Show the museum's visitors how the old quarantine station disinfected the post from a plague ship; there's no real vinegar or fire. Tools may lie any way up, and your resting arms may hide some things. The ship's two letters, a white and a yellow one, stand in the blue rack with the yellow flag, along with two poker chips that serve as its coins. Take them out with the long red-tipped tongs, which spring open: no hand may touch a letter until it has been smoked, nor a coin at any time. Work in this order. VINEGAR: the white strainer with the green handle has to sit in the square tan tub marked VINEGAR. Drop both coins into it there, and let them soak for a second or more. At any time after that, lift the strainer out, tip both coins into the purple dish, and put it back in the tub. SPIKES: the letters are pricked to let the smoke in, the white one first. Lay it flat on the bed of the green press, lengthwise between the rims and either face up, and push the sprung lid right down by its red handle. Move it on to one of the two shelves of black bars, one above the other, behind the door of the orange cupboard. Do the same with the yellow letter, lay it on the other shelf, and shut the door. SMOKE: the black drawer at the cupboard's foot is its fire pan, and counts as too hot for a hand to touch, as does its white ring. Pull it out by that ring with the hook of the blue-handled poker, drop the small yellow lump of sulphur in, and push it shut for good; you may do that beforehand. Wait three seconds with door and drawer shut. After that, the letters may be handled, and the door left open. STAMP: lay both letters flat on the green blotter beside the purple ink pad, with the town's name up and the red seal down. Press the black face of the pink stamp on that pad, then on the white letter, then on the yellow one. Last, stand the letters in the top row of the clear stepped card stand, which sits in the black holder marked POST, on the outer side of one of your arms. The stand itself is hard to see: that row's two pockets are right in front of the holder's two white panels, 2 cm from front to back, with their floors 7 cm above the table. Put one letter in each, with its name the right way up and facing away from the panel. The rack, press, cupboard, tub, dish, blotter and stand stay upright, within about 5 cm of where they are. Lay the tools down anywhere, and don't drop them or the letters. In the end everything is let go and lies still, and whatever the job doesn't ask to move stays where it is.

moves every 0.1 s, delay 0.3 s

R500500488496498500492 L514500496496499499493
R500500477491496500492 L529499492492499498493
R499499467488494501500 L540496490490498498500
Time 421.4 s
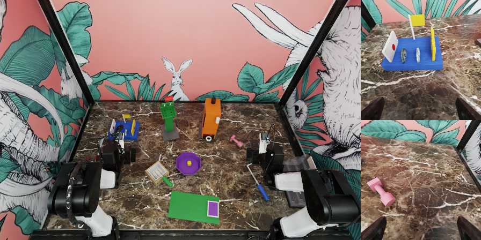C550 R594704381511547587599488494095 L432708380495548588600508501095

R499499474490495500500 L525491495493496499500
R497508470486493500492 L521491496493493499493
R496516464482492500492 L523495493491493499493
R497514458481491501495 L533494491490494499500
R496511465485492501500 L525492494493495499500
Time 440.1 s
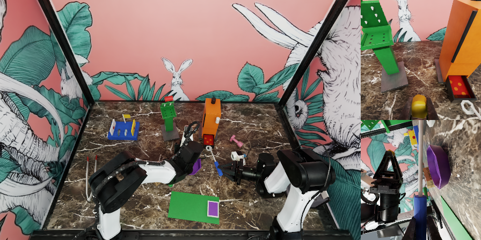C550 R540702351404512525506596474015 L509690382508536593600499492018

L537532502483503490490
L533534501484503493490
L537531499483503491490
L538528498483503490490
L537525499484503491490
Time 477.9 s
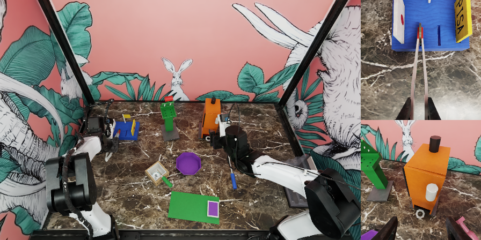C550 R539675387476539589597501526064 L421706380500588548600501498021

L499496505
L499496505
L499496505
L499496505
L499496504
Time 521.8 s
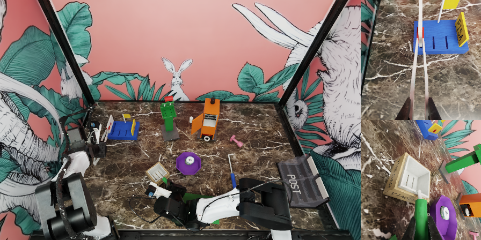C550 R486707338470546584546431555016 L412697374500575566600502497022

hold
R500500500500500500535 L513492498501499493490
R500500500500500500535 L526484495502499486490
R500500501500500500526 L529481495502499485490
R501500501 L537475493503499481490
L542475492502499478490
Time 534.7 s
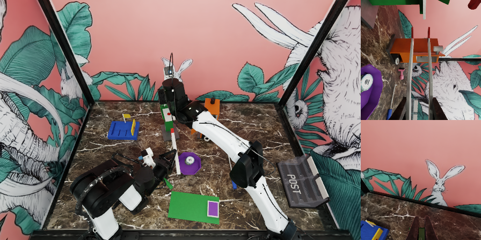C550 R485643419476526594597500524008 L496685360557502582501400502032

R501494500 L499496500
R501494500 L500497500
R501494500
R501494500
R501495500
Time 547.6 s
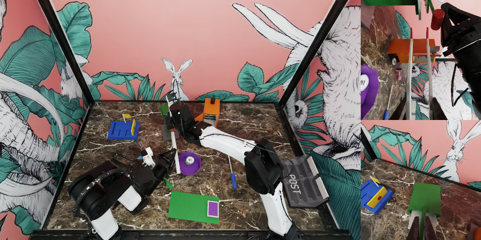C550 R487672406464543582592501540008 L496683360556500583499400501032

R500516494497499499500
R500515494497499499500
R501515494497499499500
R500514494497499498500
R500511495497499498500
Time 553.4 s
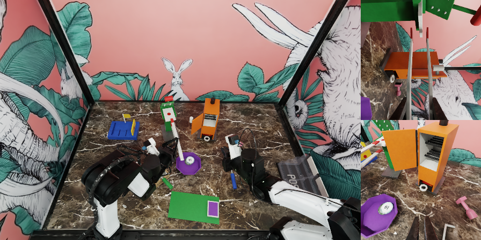C550 R545685366463538585592500540008 L497684375549501587501400500032

R508468506516503507500
R507468508515503507500
R506468508515503507500
R505466509515502507500
R505467509514502507500
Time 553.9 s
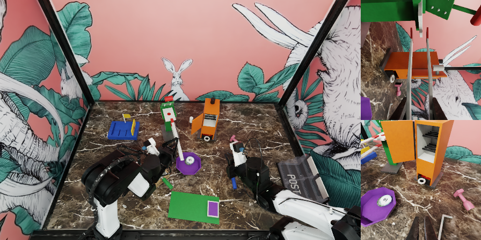C550 R549688362463537585592500540008 L497684375549501587501400500032

R506467509514502506500
R504467510514502506500
R503466511514502506500
R501465513514502506500
R501464513514503506500
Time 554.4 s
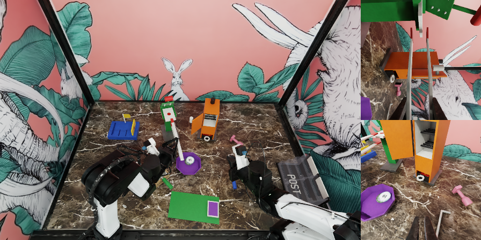C550 R551690359463536586592501540008 L497684375549501587501400500031

R501464514514503506500
R501464513514503506500
R501466513513503505500
R500469511512502505500
R500474509510502504500
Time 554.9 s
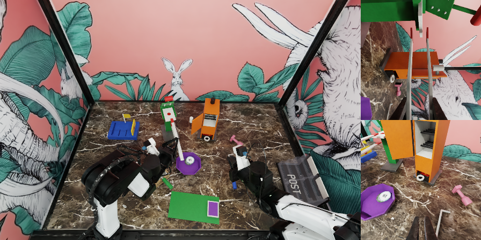C550 R551689359463535586592501540008 L497684375549501587501400500031

R499478508508501504500
R499483506506501503500
R499488504504500502500
R499494502
hold
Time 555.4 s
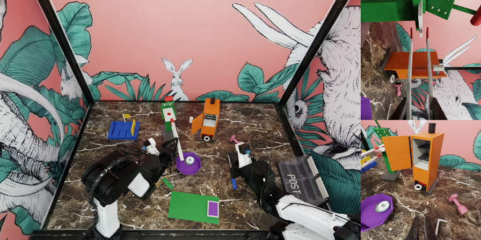C550 R552684362463526589593500538008 L497684375549501587501400500031

hold
R499502499
R499502499
R499502499
R499502499
R499502500
R499502500
R499502500
R499502499
R499502499
R499502499
R499502499
R500502500 L500498504501501499500
L499497506502501499500
L499497507
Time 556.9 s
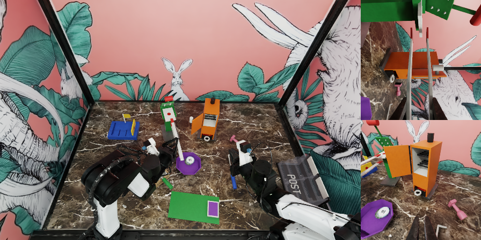C550 R552681363463523590593501538008 L497684375549500587501400500031

L499498508
L500498509502500499500
L499499511
L499500512501499499500
L500502510
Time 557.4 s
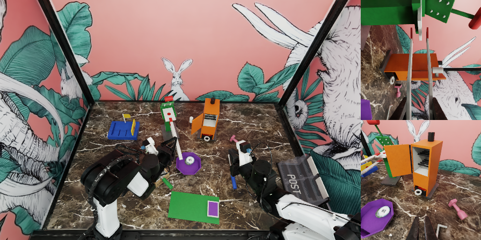C550 R552681362463523590592501538008 L496684376549500587501400499031

L502502507
L503503506
L503502506
L503502506
L503502506
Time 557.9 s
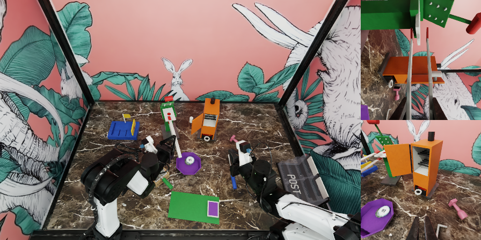C550 R551681362463523590592501538008 L495683378548499588501400499031

L502502504
L501501502
hold
L501498501
hold
hold
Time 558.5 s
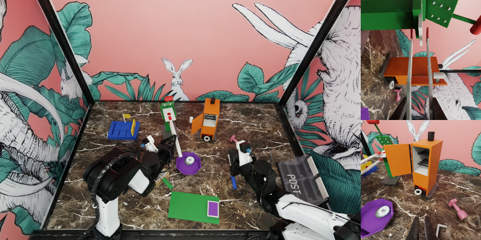C550 R552681363463523590592501538008 L495684379548499588501400499031

hold
hold
hold
L500501500500500500477
L500501500500500500477
L500501500500500500487
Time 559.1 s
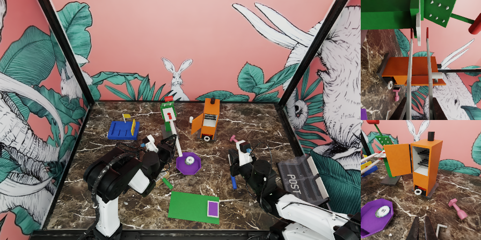C550 R552681363463523590592501538008 L496684379548499588500400498031

L500499499501500500488
L500498499501500500488
L500499499
hold
hold
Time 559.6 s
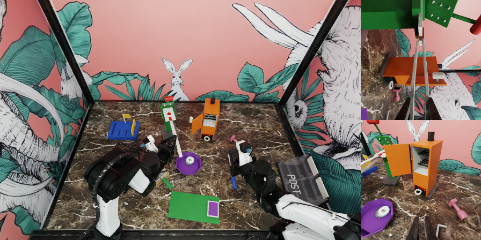C550 R552681363463523590592501538008 L496684379548499588500400498022

hold
L498496497499499501490
L497490494499497501490
L499490479
L501491465500497500490
L502499468
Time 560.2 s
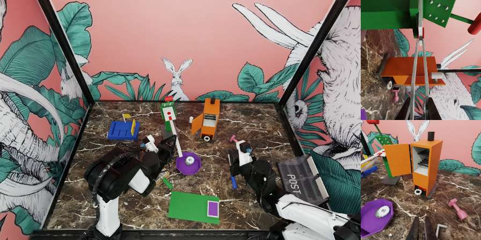C550 R552681363463523590592501538008 L496683379548498588500400498022

L503505469498498502490
L502505469497498503490
L500502472498498502490
L505480478500500501490
L506464486501500500490
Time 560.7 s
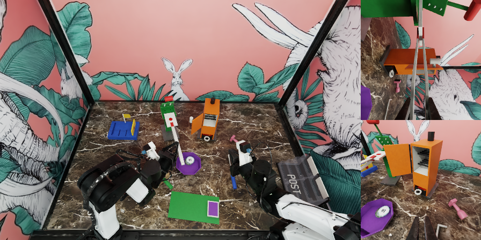C550 R552681363463523590592501538008 L498683368548500588501400500022

L507447488500501501490
L510441489498503503490
L512444491495504506490
L513452490493505509490
L522468486493508509490
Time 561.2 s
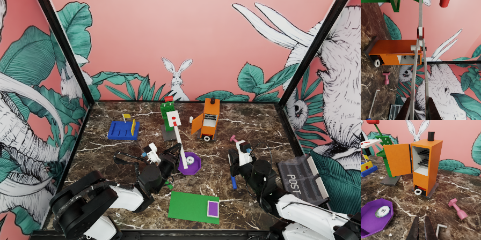C550 R552681363463523590592501538008 L501667360551493586496400494022

L529478482494511509490
L538498479495514507490
L542507478497516505490
L541511480498515504490
L534521483499513503490
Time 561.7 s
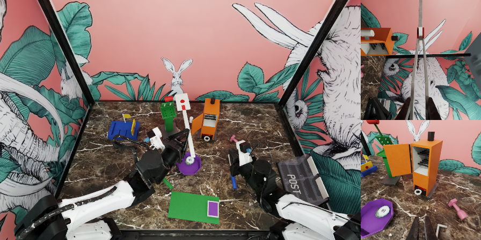C550 R552681363463523590592501538008 L509642356558491581494400493022

L525520484501511500490
L519523485502509498490
L514534486501507498490
L511539488501506499490
L508537490502505497490
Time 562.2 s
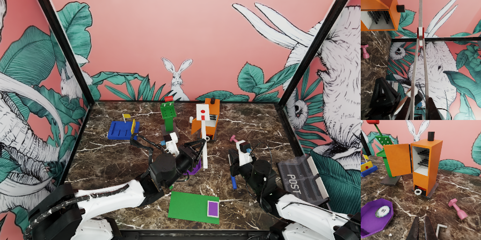C550 R552681363463523590592501538008 L523652349571497570498400497022

L504519492503504496490
L505516491503504495490
L506517490504504495490
L507529490503505497490
L505528490502504499490
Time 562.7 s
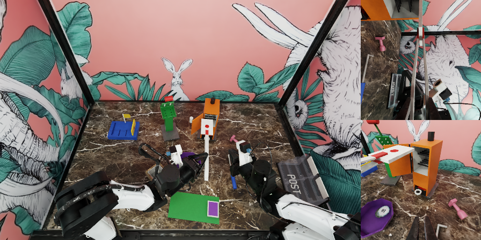C550 R552681363463523590592501538008 L526669347575500567501400500022

L503518496502503498490
L503508499503503496490
L503511502502503498490
L504512502501503499490
L502503507
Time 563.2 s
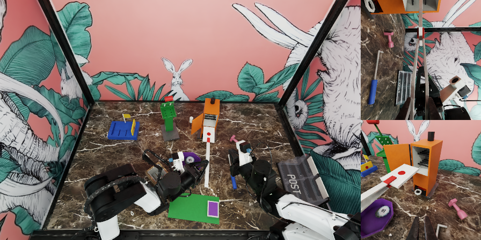C550 R552681363463523590592501538008 L528681346577500564501400500022

L502495509503500497490
L502490510503500497490
L502491510502500498490
L501494509
L501496509501500499490
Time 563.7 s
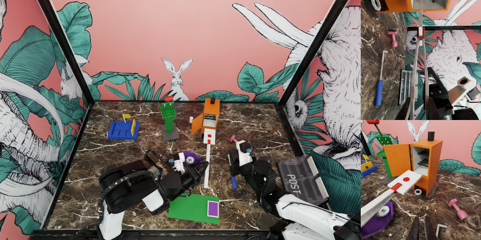C550 R552681363463523590592501538008 L529686348578500563500400499022

L502498508
L502499505
L502499503
L502500501
L502500501
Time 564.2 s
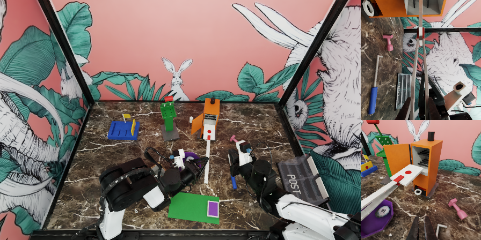C550 R552681363463523590592501538008 L529684352577497563498400498022

L502500501
L502500501
hold
hold
L500502501
L500503501
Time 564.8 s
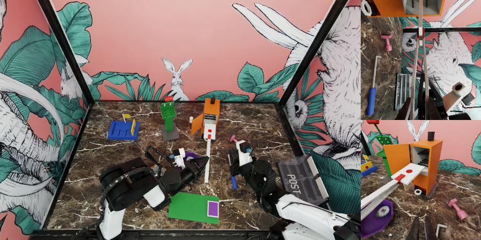C550 R552681363463523590592501538008 L529683352578496563497400497022

L500502501
hold
hold
hold
hold
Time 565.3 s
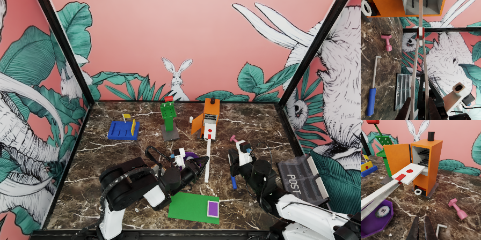C550 R552681363463523590592501538008 L529683352578497563498400498022

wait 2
L499495505500501499490
L498491511498501498490
L499492513
L500494510499501499490
L502495506
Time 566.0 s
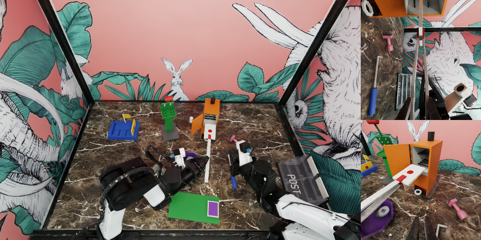C550 R552681363463523590592501538008 L529684353578498563499400498022

L502498505
L502499505499501500490
L501501503
L501502501
L500502500
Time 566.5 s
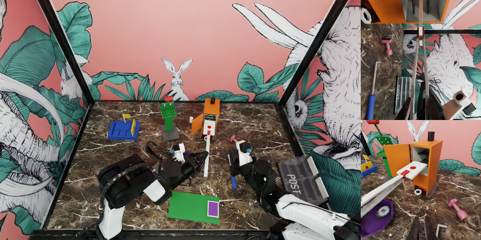C550 R552681363463523590592501538008 L529683357578498563498400499022

hold
hold
hold
hold
L501498505
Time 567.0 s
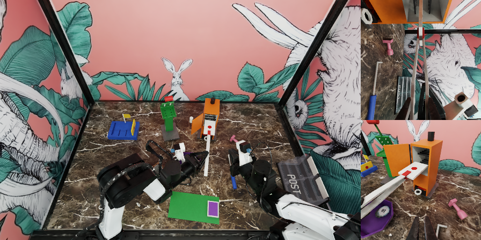C550 R552681363463523590592501538008 L529683358578499562499400500022

L502498510
L503497513499500499490
L503500512
L502504509
L502506505
L502505505
L502504506
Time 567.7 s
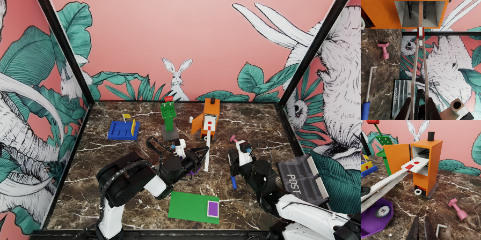C550 R552681363463523590592501538008 L530681362578497563497400499022

L502503508
L501504508
L502505504
L502505501
L501504499
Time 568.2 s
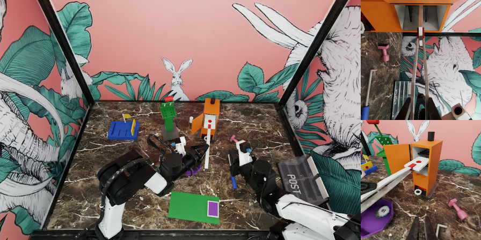C550 R552681363463523590592501538008 L530681366578498563497400500022

L501503499
L501503500
L501503500
L501502500
hold
hold
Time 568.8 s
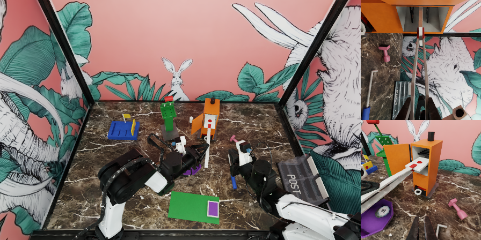C550 R552681363463523590592501538008 L530682366578499562498400501022

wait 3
L502501506
L503502514501500501490
L504504520
L502505521
L501505514
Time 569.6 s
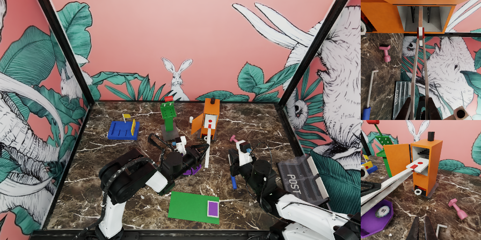C550 R552681363463523590592501538008 L531682367578499562498400501022

L501504511
L501503509
L501502510
L500502510
L500502507
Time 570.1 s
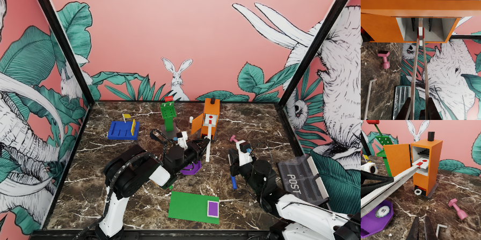C550 R552681363463523590592501538008 L532683374578499562498400501022

L500505506
L500508504
L499509504
L498505503
L498500502
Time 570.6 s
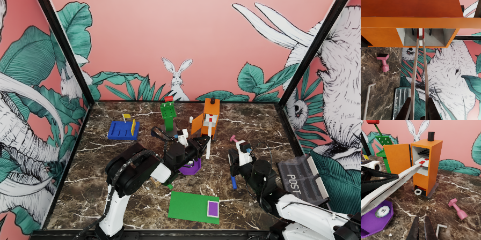C550 R552681363463523590592501538008 L533684377578499562498400501022

L498499502
L498499501
L498499501
L499499501
L499499501
L499499501
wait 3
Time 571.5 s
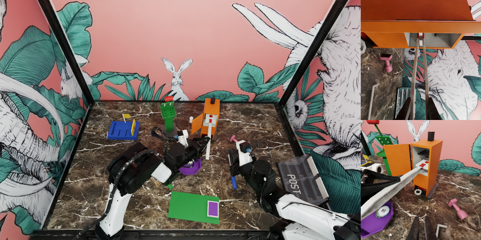C550 R552681363463523590592501538008 L533685377579500562499400502022

hold
hold
L500499500501499499514
L500499500500499499509
L500500500500499500505
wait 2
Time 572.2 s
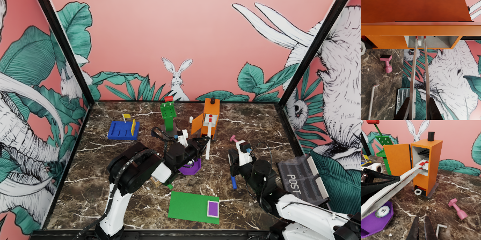C550 R552681363463523590592501538008 L533685377578499562499400500029

hold
hold
L498498493
L496495487500499500500
L494494483
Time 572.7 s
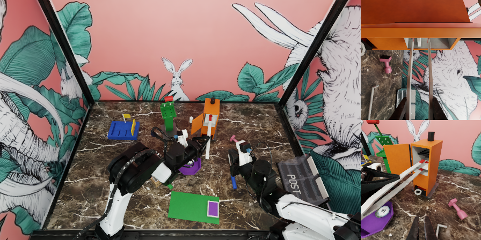C550 R552681363463523590592501538008 L532685377578499563499400500032

L494490480
L494484478503500497500
L493483476503499497500
L492486466503499497500
L491487458502499497500
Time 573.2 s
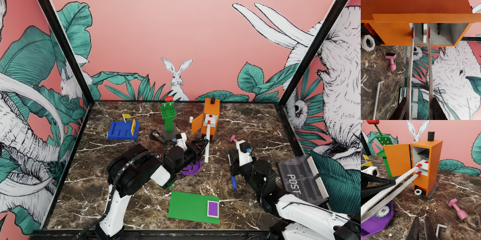C550 R552681363463523590592501538008 L531687374577502564500400502032

L492487465502499497500
L492490466502500499500
L491494465502500500500
L491497466501500501500
L483503471501501507500
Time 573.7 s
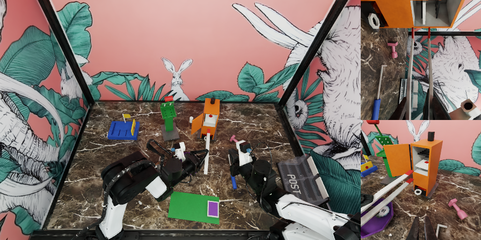C550 R552681363463523590592501538008 L529686360578502563501400502032

L472507479500501513500
L474506486500501512500
L468511492500501516500
L464518495499501520500
L465522493498502520500
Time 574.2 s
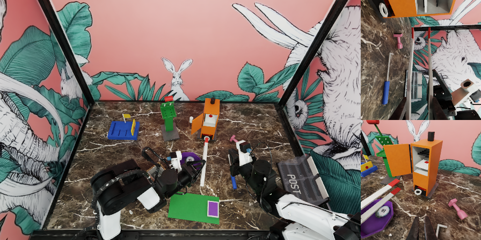C550 R552681363463523590592501538008 L524687349578506562507400501032

L464521491498503522500
L463526489497504524500
L466527489496503522500
L464529488496504524500
L461534487494504526500
